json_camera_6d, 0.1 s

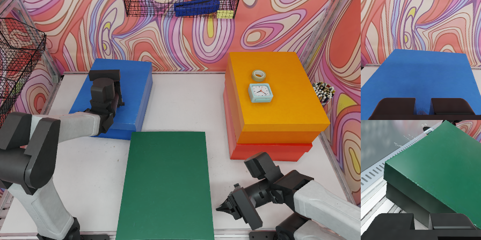R 118 265 694, -80 51 31, -46 -86 21, 0. L -249 -97 877, -12 -58 81, 99 -5 11, 0. Camera 768, 1 -60 -80
{"right": {"position": [0.118, 0.265, 0.694], "rotation": [-0.376, -0.026, -0.926, -0.462, -0.861, 0.212], "gripper": 0.000}, "left": {"position": [-0.249, -0.097, 0.877], "rotation": [0.022, -0.814, -0.581, 0.993, -0.051, 0.109], "gripper": 0.000}}

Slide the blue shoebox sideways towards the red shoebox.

{"right": {"position": [0.118, 0.265, 0.694], "rotation": [-0.375, -0.026, -0.927, -0.463, -0.861, 0.211], "gripper": 0.000}, "left": {"position": [-0.201, -0.060, 0.901], "rotation": [0.013, -0.868, -0.496, 0.999, -0.014, 0.051], "gripper": 0.000}}
